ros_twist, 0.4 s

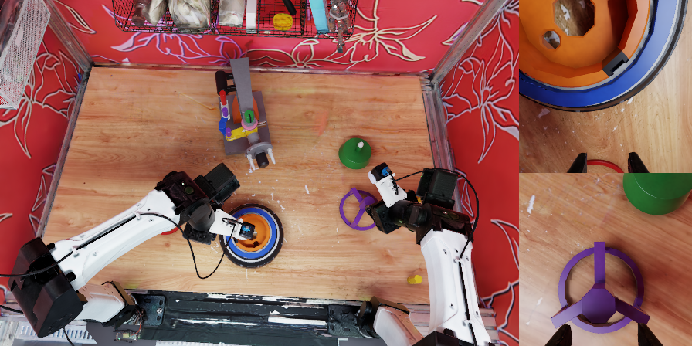R 270 -317 104, 42 23 -88, 49 -87 0, 48. L 194 94 99, -3 -6 -100, -98 21 1, 27. Camera 24 -38 890, 38 2 -93, 5 -100 -1

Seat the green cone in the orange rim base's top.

right_twist: {linear: {x: 0.090, y: -0.014, z: 0.035}, angular: {x: 0.00, y: -0.01, z: 0.00}}
right_gripper: {position: 0.036}
left_twist: {linear: {x: 0.062, y: 0.094, z: -0.031}, angular: {x: -0.10, y: 0.03, z: 0.00}}
left_gripper: {position: 0.028}
